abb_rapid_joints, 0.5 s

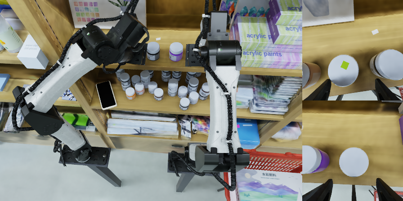R joints 4 70 97 -77 0 1, 276 -213 400, 65 4 -76, 5 -100 -1, 69. L joints -49 88 108 -75 -27 -32, 287 17 397, 68 -9 -72, -14 -99 0, 70. Camera -214 -112 946, 49 8 -87, 9 -100 -4
T_ROB_R: MoveAbsJ [3.8,69.9,96.7,-76.6,0.5,1.1], vmax, fine, tool0;
T_ROB_R: g_MoveTo 69.1;
T_ROB_L: MoveAbsJ [-49.4,87.8,108.4,-74.9,-27.4,-32.4], vmax, fine, tool0;
T_ROB_L: g_MoveTo 70.0;

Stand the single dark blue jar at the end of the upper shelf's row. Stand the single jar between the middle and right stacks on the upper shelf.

T_ROB_R: MoveAbsJ [4.4,67.6,106.8,-90.2,0.9,1.6], vmax, fine, tool0;
T_ROB_R: g_MoveTo 70.3;
T_ROB_L: MoveAbsJ [-59.0,86.2,119.0,-93.1,-34.0,-43.3], vmax, fine, tool0;
T_ROB_L: g_MoveTo 70.1;
